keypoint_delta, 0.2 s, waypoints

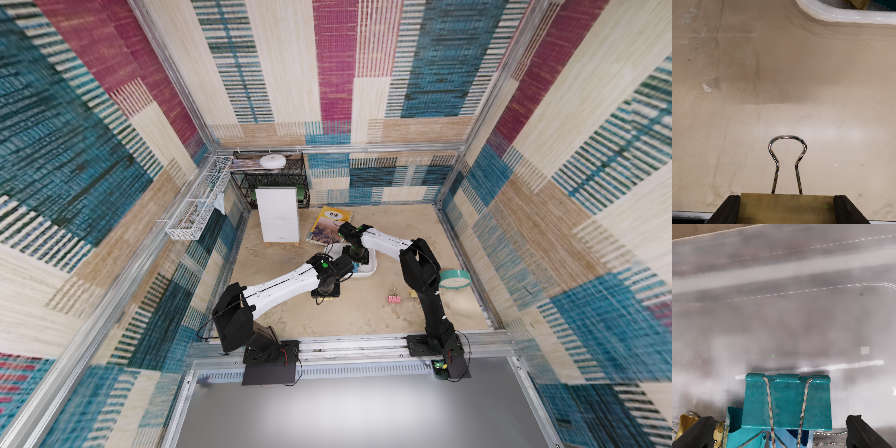R 66 861 463, -6 100 8, 99 7 -14, 71. L -55 778 287, -4 99 14, 100 3 5, 49. Camera 901, -2 78 63, 100 2 0

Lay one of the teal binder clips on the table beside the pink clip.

R502516504495500501504501499 L500500500486500499513500500
